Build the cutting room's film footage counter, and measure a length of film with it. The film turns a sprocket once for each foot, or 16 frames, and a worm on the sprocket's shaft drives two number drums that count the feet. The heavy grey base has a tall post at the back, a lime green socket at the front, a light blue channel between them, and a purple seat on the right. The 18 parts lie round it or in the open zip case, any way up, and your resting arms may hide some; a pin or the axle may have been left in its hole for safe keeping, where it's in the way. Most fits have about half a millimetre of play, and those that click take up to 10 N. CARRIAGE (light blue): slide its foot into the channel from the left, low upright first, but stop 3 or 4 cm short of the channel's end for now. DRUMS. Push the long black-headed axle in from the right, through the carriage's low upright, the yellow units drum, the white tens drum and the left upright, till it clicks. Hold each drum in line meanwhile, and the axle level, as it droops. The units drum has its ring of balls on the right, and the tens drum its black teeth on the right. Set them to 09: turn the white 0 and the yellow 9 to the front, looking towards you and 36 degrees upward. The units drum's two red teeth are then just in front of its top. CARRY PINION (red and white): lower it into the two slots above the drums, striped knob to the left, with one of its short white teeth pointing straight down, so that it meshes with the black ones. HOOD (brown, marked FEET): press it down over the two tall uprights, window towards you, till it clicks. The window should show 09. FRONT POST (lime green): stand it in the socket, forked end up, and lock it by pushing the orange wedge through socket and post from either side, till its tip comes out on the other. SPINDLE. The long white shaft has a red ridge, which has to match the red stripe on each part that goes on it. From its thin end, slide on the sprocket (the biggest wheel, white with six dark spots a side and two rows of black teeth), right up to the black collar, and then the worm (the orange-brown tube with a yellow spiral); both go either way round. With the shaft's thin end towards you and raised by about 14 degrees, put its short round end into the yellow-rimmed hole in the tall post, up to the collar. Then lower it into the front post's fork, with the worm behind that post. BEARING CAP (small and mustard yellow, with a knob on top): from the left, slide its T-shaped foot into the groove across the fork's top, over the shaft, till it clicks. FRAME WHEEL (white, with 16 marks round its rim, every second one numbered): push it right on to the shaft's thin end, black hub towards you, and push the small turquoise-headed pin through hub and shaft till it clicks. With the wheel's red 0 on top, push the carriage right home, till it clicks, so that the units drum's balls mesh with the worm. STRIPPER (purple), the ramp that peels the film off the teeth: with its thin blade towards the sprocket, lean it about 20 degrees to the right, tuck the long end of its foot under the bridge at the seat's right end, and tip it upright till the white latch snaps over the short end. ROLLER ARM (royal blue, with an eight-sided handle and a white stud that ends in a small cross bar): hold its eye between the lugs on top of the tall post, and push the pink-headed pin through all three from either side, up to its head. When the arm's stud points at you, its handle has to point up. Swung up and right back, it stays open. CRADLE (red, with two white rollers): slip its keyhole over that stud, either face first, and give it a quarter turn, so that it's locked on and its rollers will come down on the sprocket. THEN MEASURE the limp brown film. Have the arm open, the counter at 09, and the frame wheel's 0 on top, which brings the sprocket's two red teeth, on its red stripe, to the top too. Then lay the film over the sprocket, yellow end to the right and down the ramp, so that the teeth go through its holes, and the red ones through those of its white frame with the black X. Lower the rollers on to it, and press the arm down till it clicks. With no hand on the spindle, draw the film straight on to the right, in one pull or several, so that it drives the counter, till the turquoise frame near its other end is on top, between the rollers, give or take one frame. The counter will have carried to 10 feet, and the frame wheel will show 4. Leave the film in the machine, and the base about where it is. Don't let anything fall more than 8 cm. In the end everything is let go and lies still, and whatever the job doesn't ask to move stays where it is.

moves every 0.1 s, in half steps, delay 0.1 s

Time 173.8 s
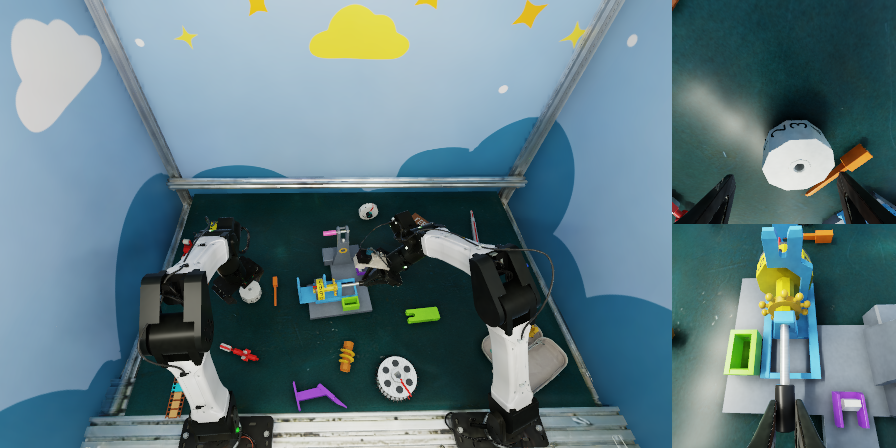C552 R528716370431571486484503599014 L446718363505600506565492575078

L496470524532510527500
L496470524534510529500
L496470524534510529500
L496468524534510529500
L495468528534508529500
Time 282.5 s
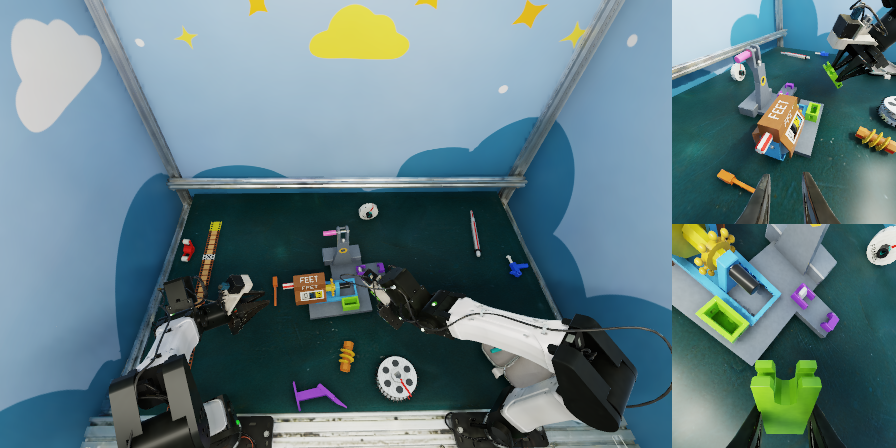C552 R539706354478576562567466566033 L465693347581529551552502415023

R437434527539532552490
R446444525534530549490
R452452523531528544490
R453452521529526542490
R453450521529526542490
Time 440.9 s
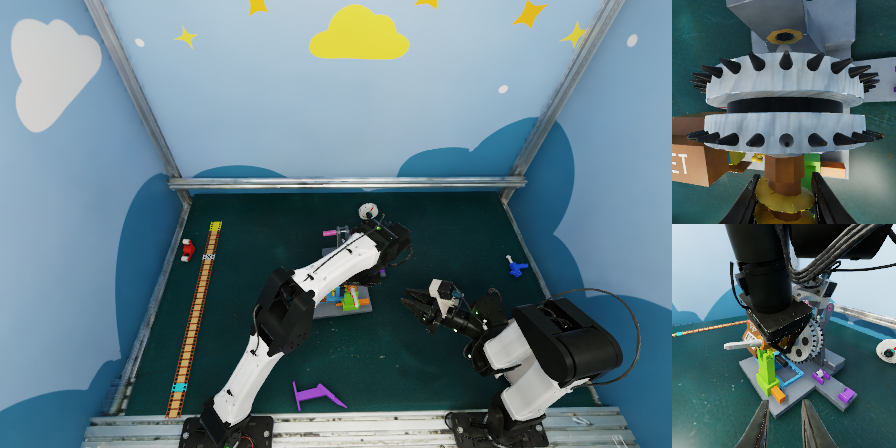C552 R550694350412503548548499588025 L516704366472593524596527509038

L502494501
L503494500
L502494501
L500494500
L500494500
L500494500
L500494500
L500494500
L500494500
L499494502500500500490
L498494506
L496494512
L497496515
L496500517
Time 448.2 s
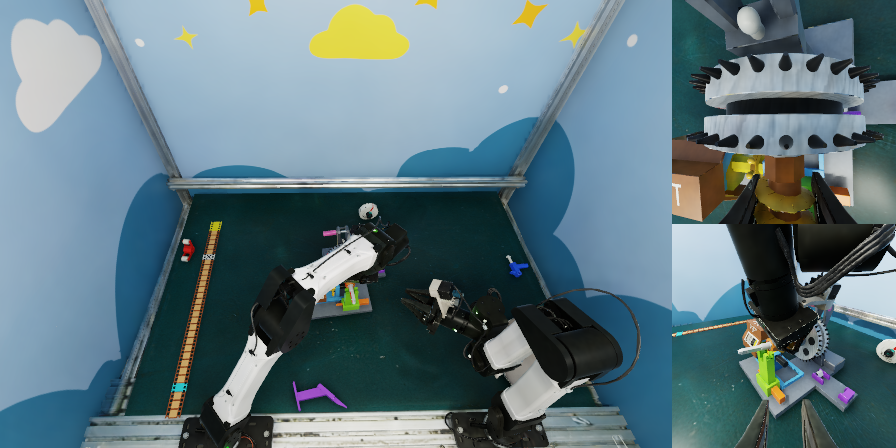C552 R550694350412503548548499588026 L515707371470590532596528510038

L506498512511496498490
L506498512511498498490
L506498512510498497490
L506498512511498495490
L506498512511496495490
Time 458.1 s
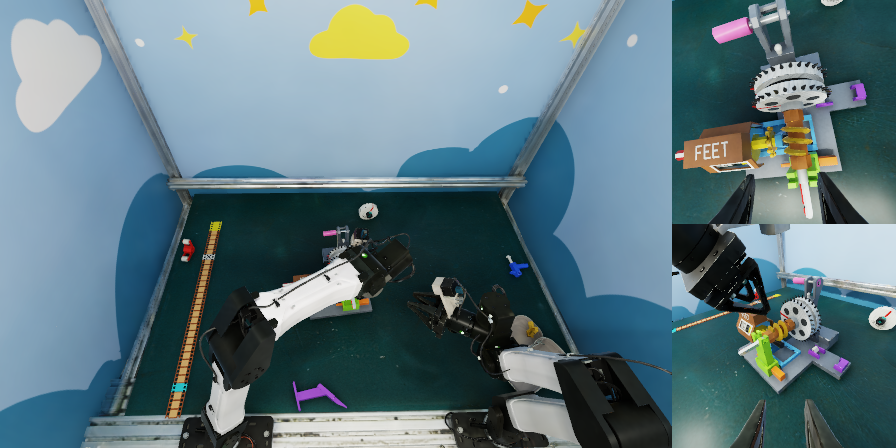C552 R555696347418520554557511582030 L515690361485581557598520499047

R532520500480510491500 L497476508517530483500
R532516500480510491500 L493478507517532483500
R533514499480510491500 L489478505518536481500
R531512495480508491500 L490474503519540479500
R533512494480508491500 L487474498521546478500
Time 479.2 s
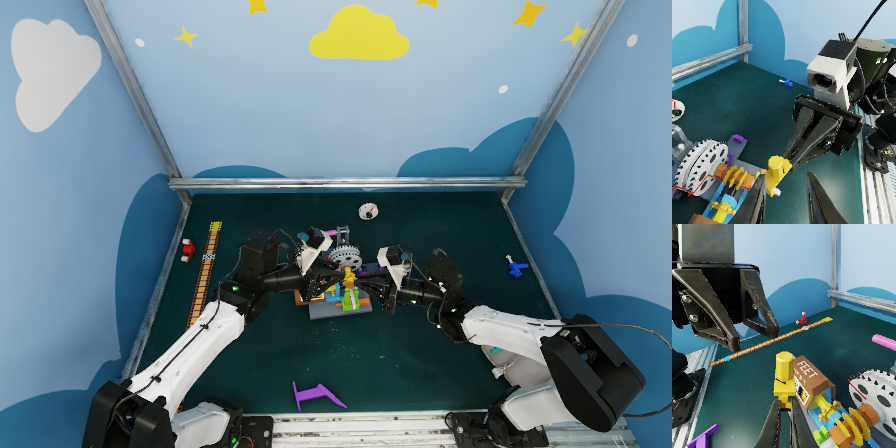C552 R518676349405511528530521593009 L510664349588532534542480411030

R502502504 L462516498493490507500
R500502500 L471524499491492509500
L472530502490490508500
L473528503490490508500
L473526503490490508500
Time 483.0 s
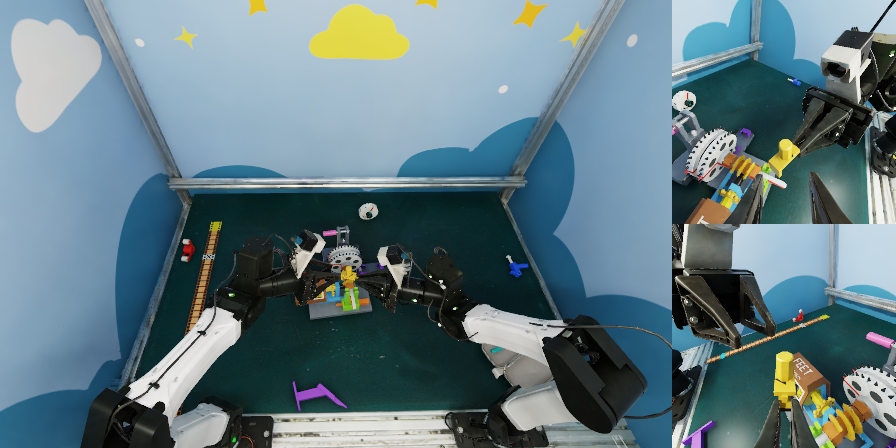C552 R519677350405513528530520593009 L508668350586533538547478414034

L515502510
L514496512
L515494513503500502500
L515494513
L517490514
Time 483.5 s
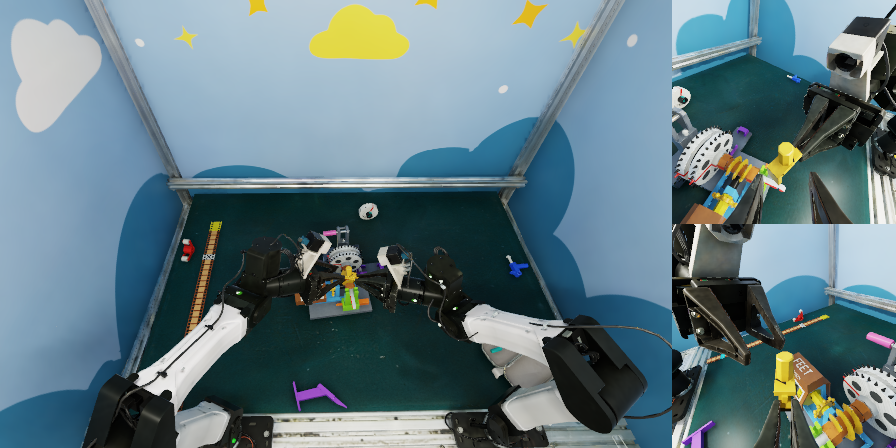C552 R519677350405513528530520593009 L511671351586535537546476415034

L517484514506498499500
L517480517507498497500
L517478517507498497500
L517478517507498497500
L517478517507498497500
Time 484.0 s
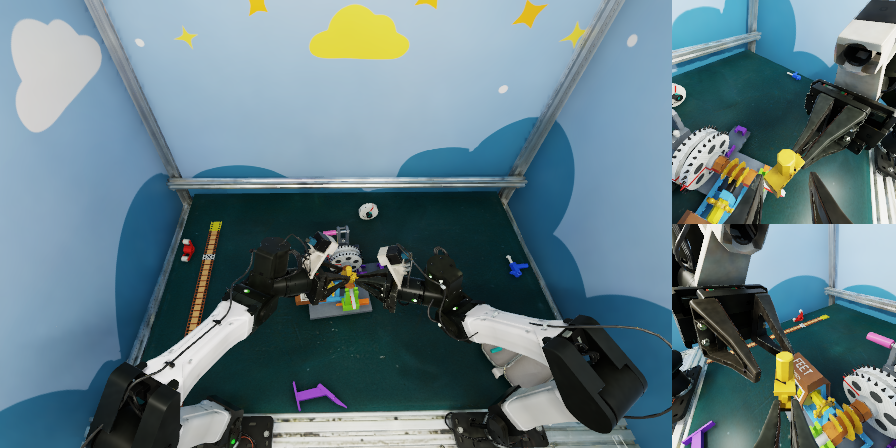C552 R519677350405513528530520593009 L514673352586536537547476415034

L517480517508498496500
L518482515507500497500
L518482513505502496500
L514480512505500496500
L510476510507500497500
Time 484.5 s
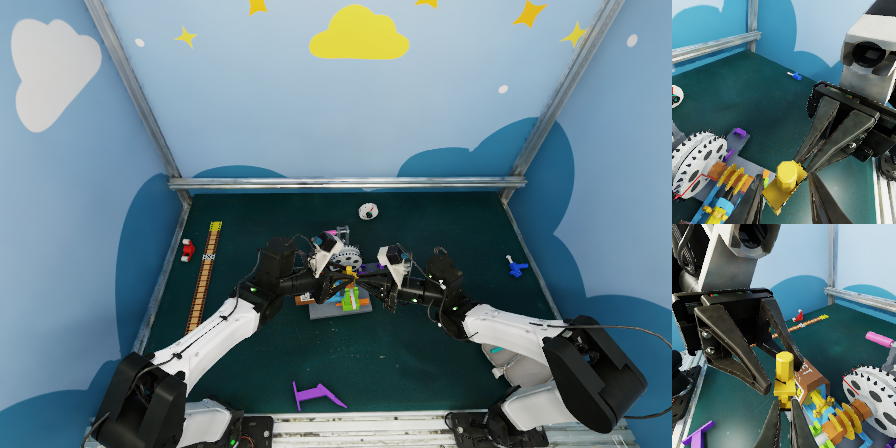C552 R519677350405513529531520593009 L516674353586537537547476415034

L506474509507500497500
L506474509507500497500
L506474509507500497500
L506474509507500497500
L504478508507500497500
L502486504
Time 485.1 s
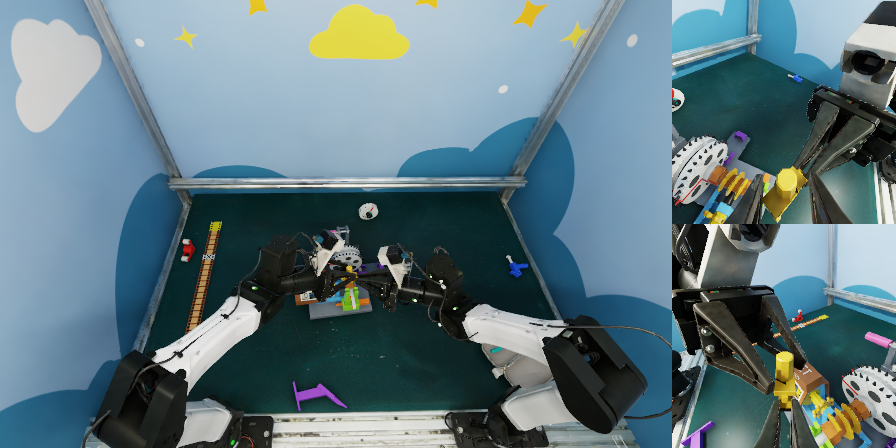C552 R519677350405513529531519593009 L517672354586535538547478414034

hold
hold
hold
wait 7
L500504500497500500466
L500502500497500500466
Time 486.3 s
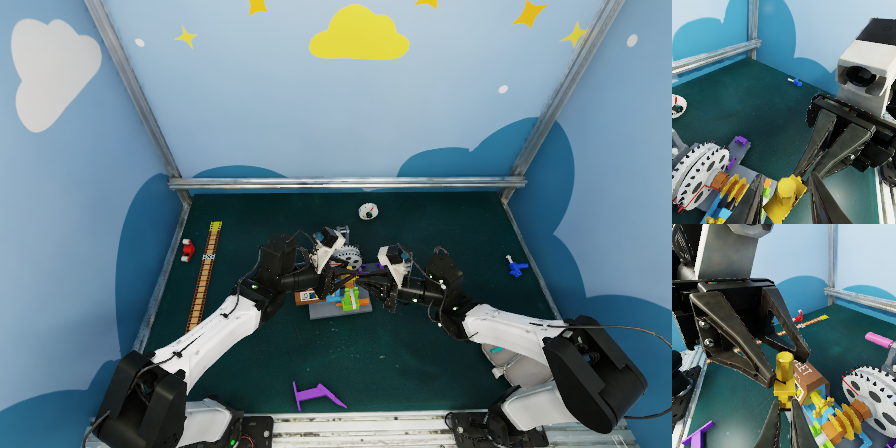C552 R519677350405513529531520593009 L517671354586534538546478414014

L500504500499500502487
L500504500499500502489
L500502500500500500489
L499502502500500500489
L500502500
L500502500
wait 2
R499504494498498499514
R498508489497494498512
R516506484497494498510
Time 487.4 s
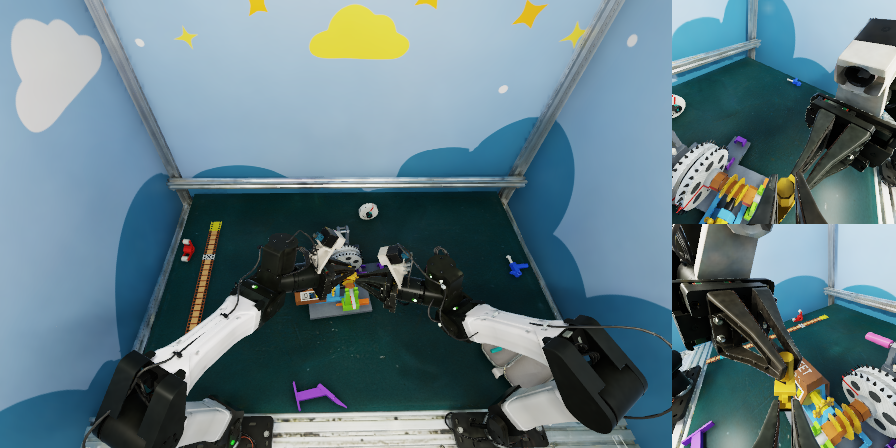C552 R519677350405513528530520593020 L517671354586534538546478414012

R530504485
R540504484
R538506485
R531510487495500497500
R526512491495502497500
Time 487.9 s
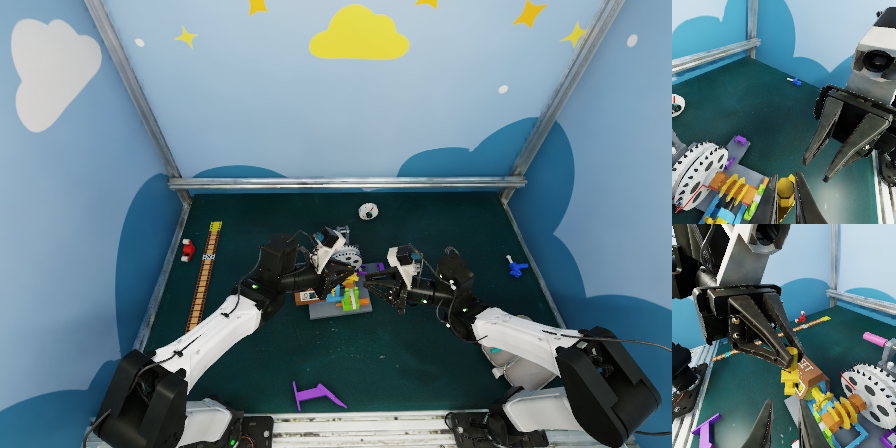C552 R524675348404512526528519594020 L517671354586534538546478414012

R525512493495502497500
R523512494497504498500
R523512494
R522510496
R518510498
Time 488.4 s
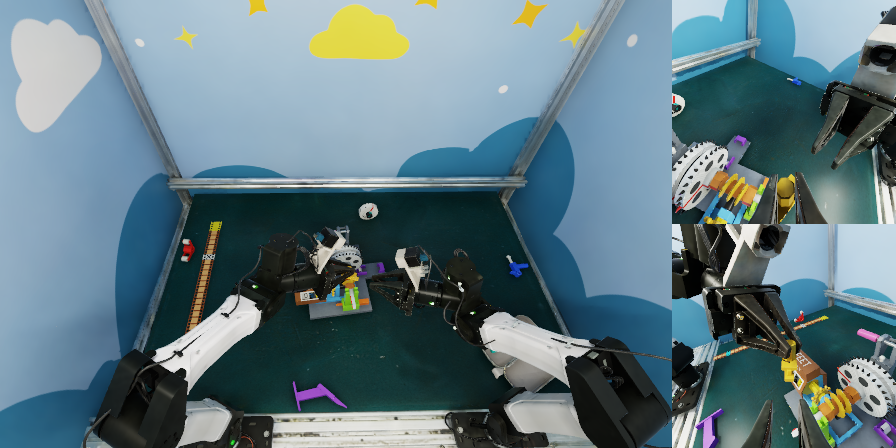C552 R528674347405511528530520593020 L517672354586534537546478414012

R512512496
R508516496
R508516496
R507516497
R507516497
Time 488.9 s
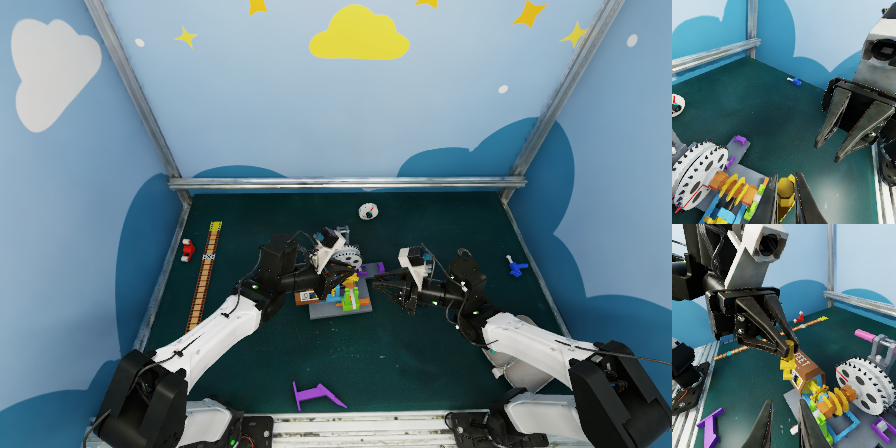C552 R529674347405511528530520593020 L517671354586534538546478414012

R504512498
R504508498
hold
hold
hold
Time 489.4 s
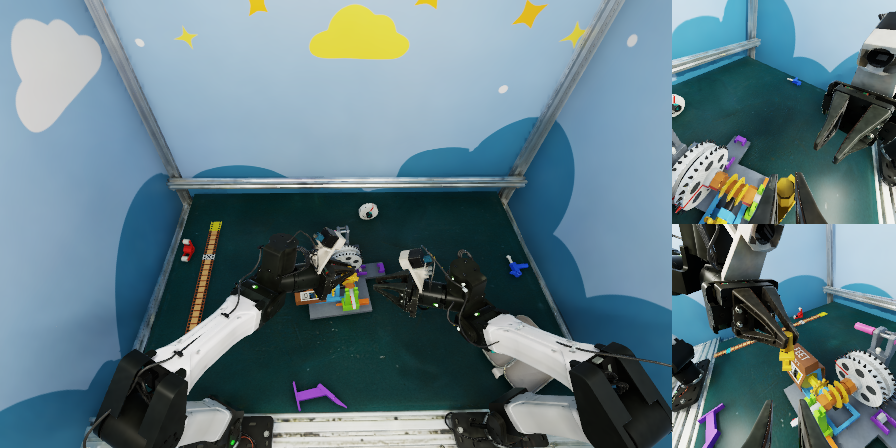C552 R530675347405513528530521593020 L517671354586534538546478414012

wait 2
R515510496515496493500 L489498512510486500490
R529522491528490485500 L480496525520474499490
R534548497528490481500 L469512523523468502490
R529568501525488478500 L467520519520468502490
R519572504518488481500 L472522515516472502490
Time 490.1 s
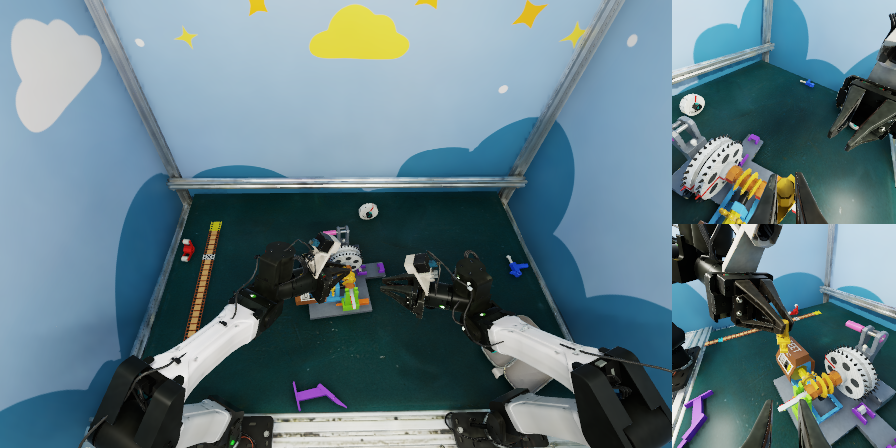C552 R535680347405516528530506595020 L513675356580533550556486419012

R515584506511488481500 L474528513514474500490
R513588506508490481500 L473532510514476500490
R508568503505490486500 L480522508512482501490
R503554502502492490500 L481514509512482501490
R502538504503492492500 L486508510513484499490
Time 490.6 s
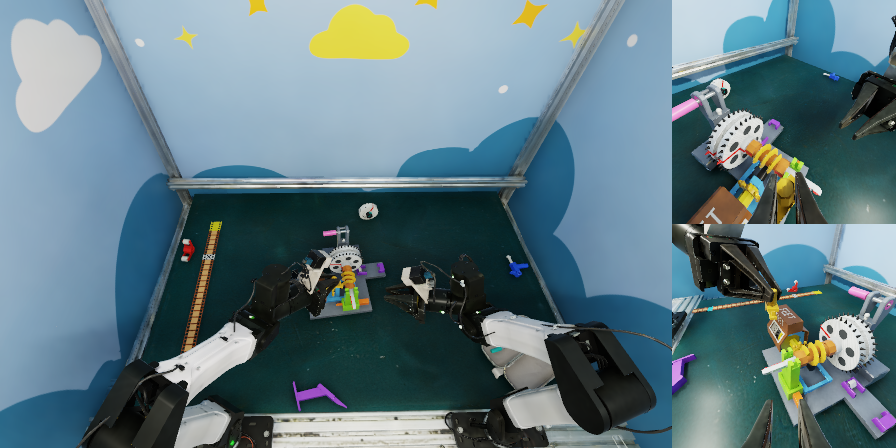C552 R538694349407526525526500596020 L508684356572533561567491426012

R500528503501494496500 L484516508513484499490
R499518502 L484520508510484500490
R496506499 L489516509510484500490
R496504499 L492518511510486500490
R496504499 L493518510507486500490
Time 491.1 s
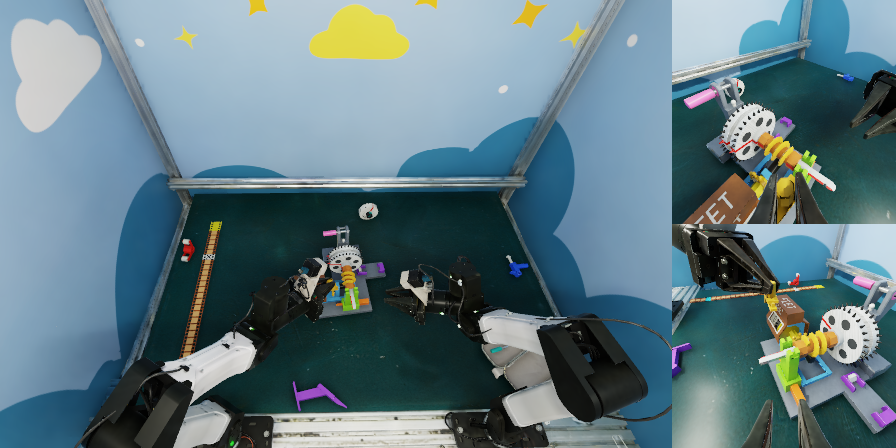C552 R539697350407527525525498597020 L505689355567529568572496431012

R496504499 L492518511507486500490
R496502502 L495514511507486500490
R496500502 L495516511507486500490
R498496503 L496516509504488501490
R498494503 L498514510504488501490
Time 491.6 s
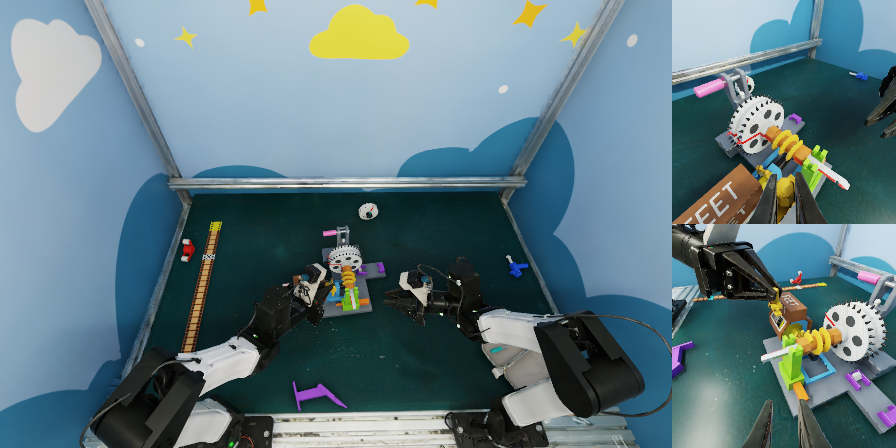C552 R539698349407528523524500597020 L504693356561528574577499436012

R498494503 L500512510506488499490
R498496503 L501514508506488499490
L505516506503488500490
L509512509504488498490
L511508508501492498490
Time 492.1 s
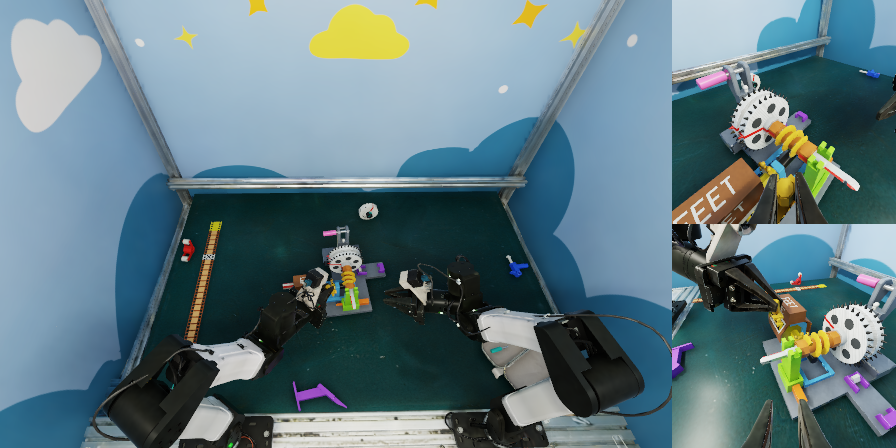C552 R538698350407527523524499597020 L505696356558527577580502440012

L513510506501494498490
L513510506
L515510506498496499490
L515512506497498498490
L517506507
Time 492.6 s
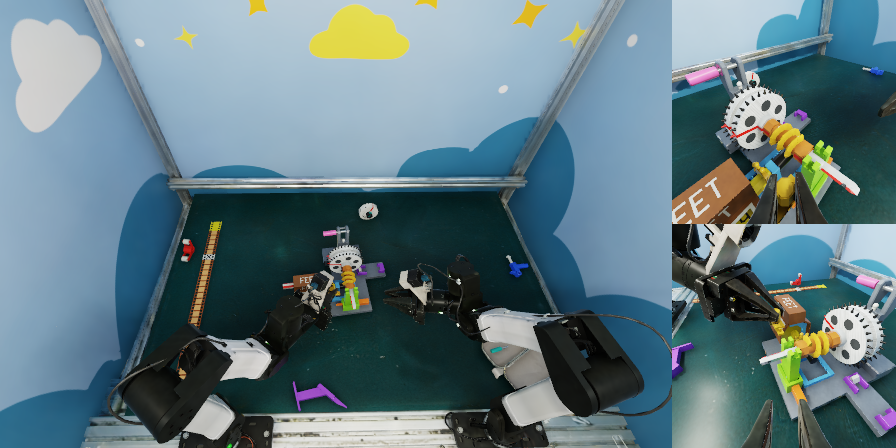C552 R538698350407527523524499597020 L507698356557528578580504440012

L514502508
L510498510
L508492510
L508492510
L508494510
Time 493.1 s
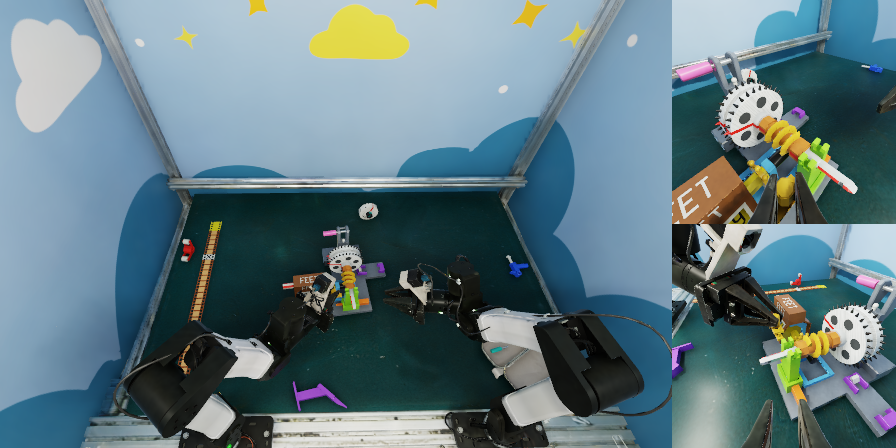C552 R538698350407527523524499597020 L508699356557528577580503440012

L508494510
L506494509
L504496505
L503498502
hold
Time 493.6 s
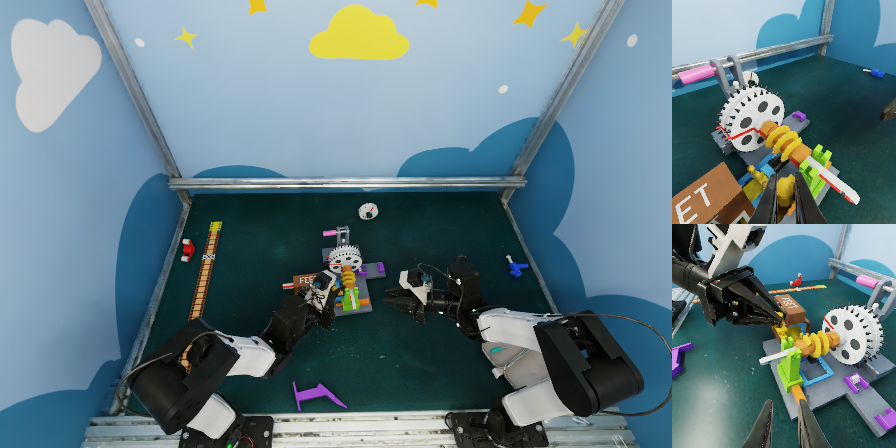C552 R538698350407527523524499597020 L509699357556527578581502441012

hold
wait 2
L502502501499500502490
L505502503498498503490
L504502501
L500508500
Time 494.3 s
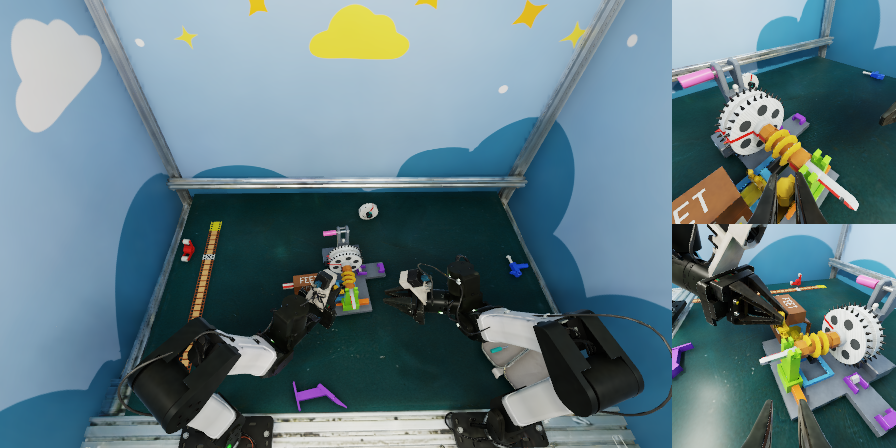C552 R538698350407527523524499597020 L510697358556526579581502441012

L495516497495500504490
L495516497495500504490
L497514498495500504490
L497514498495500504490
L497512498
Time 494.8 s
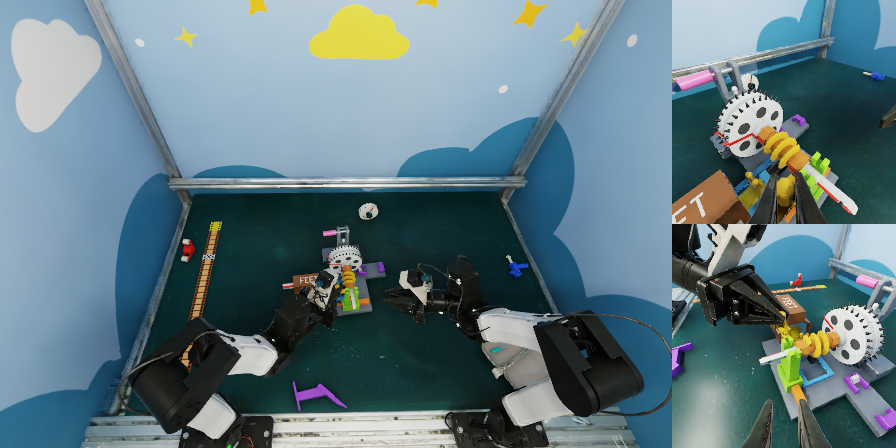C552 R538698350407527523524499597020 L510698358556527578581502442012

L497508498
L498504499
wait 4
L498502499497498500490
L503500500
L509498501
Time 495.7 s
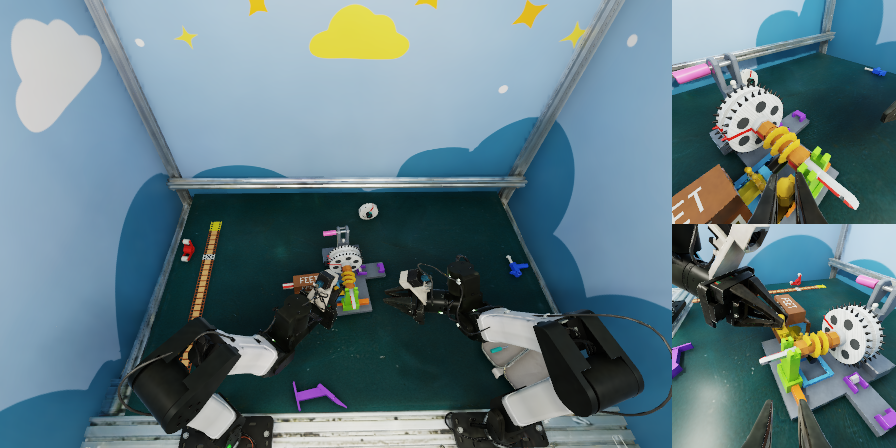C552 R538698350407527523524499597020 L510700357555530578581501442012

L515494503
L519490504
L518488505504500498490
L513490506
L511488505
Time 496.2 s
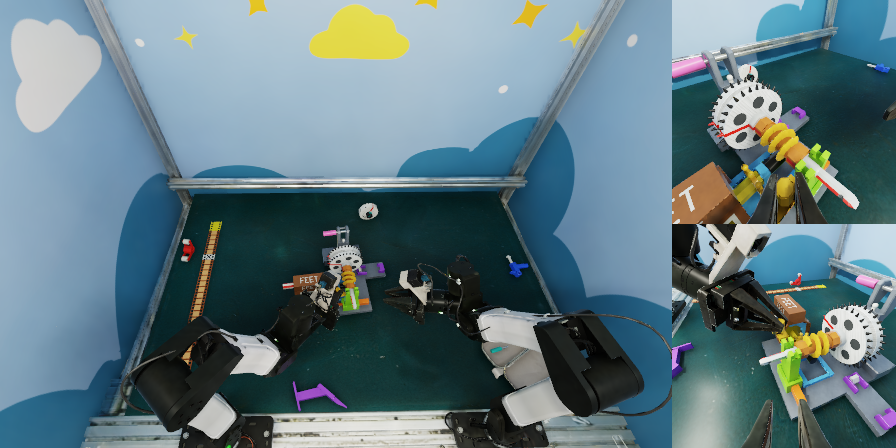C552 R538698350407527523524499597020 L511701357554531578582502443012

L512484504
L512484504
L512482504
L510484502
L510484502
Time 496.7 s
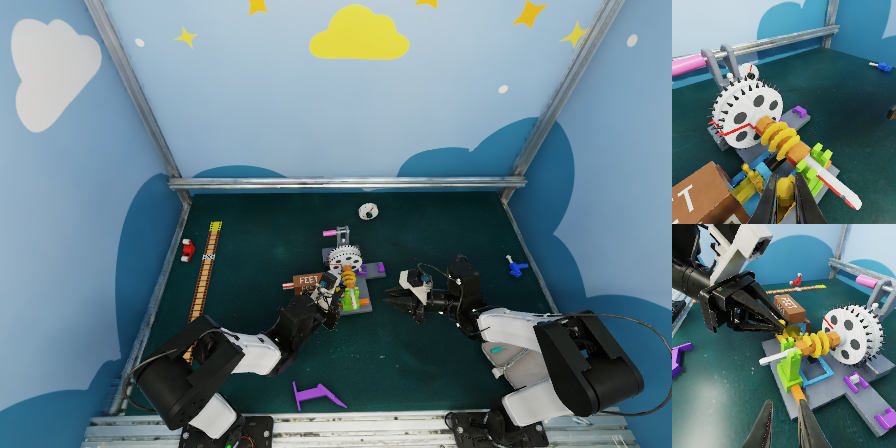C552 R538698350407527523524499597020 L511701358553531579582502443012

L510484502502504497490
L510484502502504497490
L510484500503504495490
L510486500503504495490
L510486500503504495490
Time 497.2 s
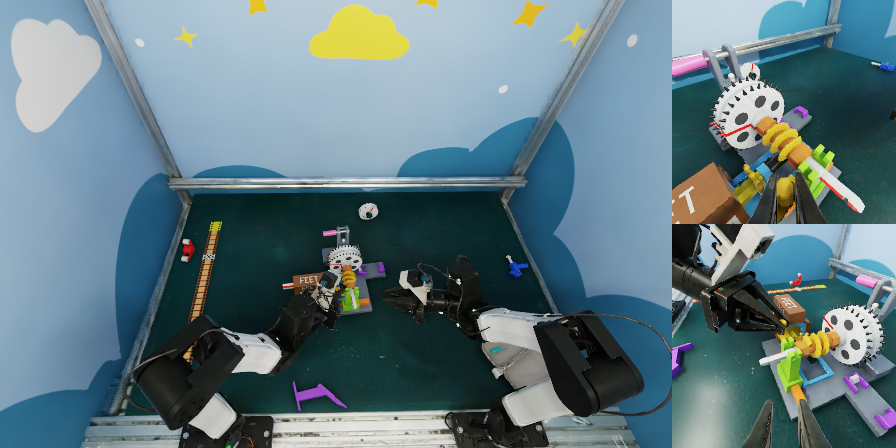C552 R538698350407527523524499597020 L511701358553532579583502444012

L510486500503504495490
L510486500503504495490
L508486499503504495490
L508486499503504495490
L508486499503504495490
L508486499503504495490
L508486499503504495490
L508486499503504495490
L508486499503504495490
L508488499503504495490
L508488499502504497490
L503490500
L497494500501502498490
L497494500
L493494500
L488492499
L485488497504500498490
L481484496505500496490
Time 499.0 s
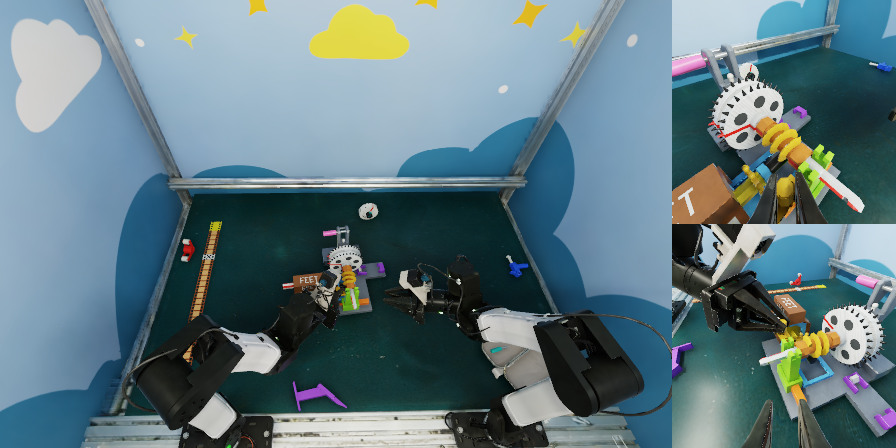C552 R538698350407527523524499597020 L511700358554531578582501443012

L481490496
L482498495
L483508493
L483512493
L483512493
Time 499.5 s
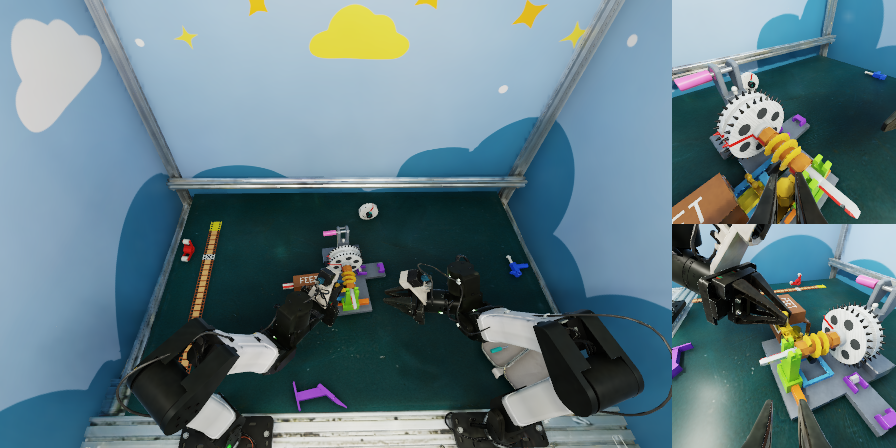C552 R538698350407527523524499597020 L511697359555528578582501442013

L483512493
L483514493
L485520494497496505490
L473542500491488513490
L470556504487486515490
